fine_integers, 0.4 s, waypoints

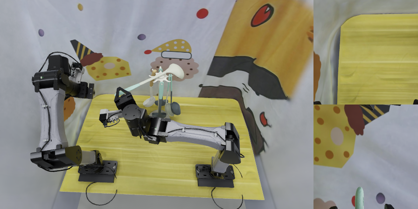R 220 153 395, 88 47 -7, -1 17 99, 48. L 271 354 323, 47 1 -88, -1 -100 -1, 92. Camera -165 0 926, 54 1 -84, 4 -100 1
21959,15337,39462,8298,16628,14090,4767,27075,35351,32311,-30369,139,-7524,9200

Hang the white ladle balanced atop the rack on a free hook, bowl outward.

22829,16009,40244,8458,16335,14300,4826,27073,35349,32314,-30370,139,-7525,9200
